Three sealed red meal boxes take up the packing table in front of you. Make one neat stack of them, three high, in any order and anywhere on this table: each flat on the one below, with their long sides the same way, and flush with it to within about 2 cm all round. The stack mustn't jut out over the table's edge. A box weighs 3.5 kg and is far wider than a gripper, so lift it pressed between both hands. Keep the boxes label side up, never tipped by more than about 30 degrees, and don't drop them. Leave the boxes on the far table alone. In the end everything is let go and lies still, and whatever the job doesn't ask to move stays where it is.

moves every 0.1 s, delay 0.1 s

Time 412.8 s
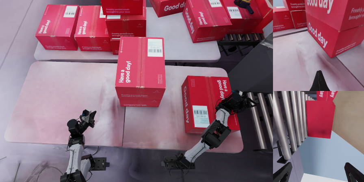C565 R695760344599514492514401507094 L427765333551531581585499447000

R470515505493496507500
R468515504492496507500
R467515504491496507500
R465515504491496507500
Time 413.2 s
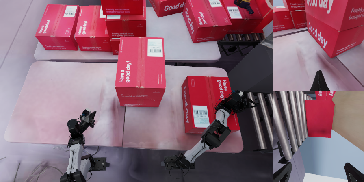C565 R695760344599513491513401503094 L427765333551531581585499447000

R464514504490496507500
R463514505489496507500
R462514505489496507500
R462514506489496508500
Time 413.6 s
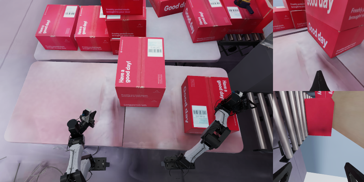C565 R694760342599513490513401501094 L427765333551531581585499447000

R461514507489495508500
R461514508489495508500
R460514509489495507500
R462513510489494507500
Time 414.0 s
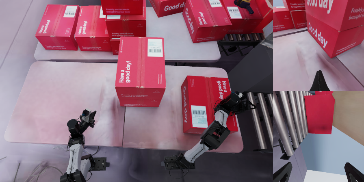C565 R692760340598513487513401501094 L427765333551531581585499447000

R464513512489493507500
R465514514489492507500
R466514515489492508500
R466514515489492508500
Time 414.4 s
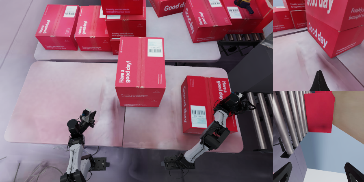C565 R691760339598513485513401501094 L427765333551531581585499447000

R466514515489492508500
R466513515489492508500
R466514515489492508500
R464513514489492507500
R462513513489493507500
R460513512489493508500
R459513512489493508500
R459513512489493508500
R458513513490493507500
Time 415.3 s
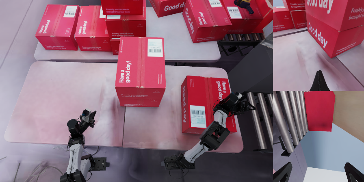C565 R690760338598513483513401501094 L427765333551531581585499447000

R458513513490492507500
R458513514490492507500
R458512515490492507500
R458512515490492507500
